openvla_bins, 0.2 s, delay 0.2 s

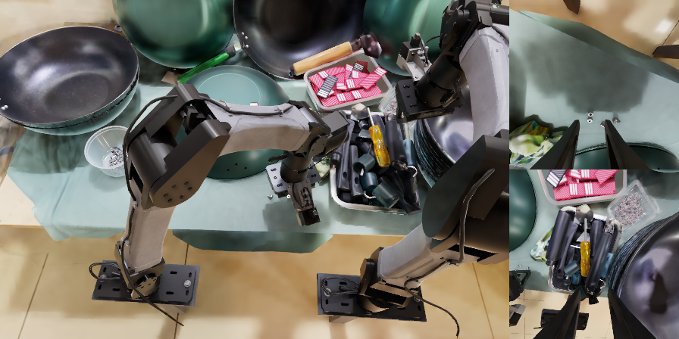R 311 -108 651, 4 29 96, 99 -17 1, 39. L 79 52 758, -2 51 86, -95 25 -17, 36. Camera 711, -1 -50 -86

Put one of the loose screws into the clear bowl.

128 128 128 128 128 128 111 128 129 129 128 128 128 100
